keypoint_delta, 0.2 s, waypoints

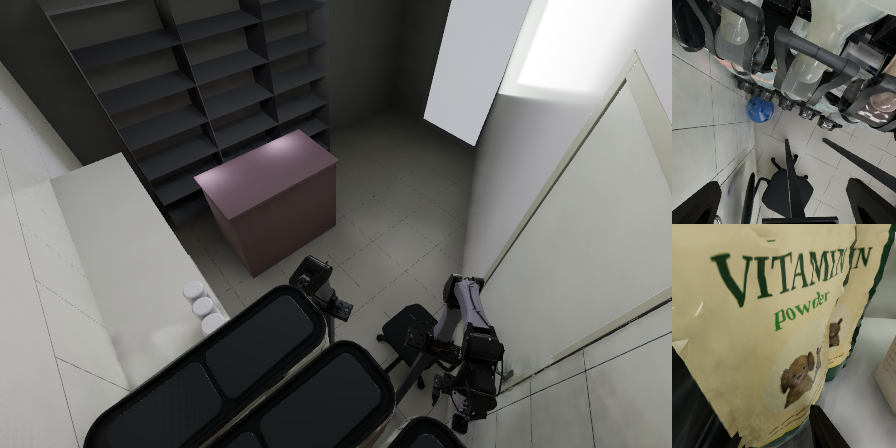R -284 1181 264, -65 16 -75, -76 0 65, 45. L 320 1012 165, -19 90 -40, -92 -1 40, 92. Camera 1526, 0 77 64, 100 0 0

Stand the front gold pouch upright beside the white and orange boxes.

R504497510478498514494499514 L500500500
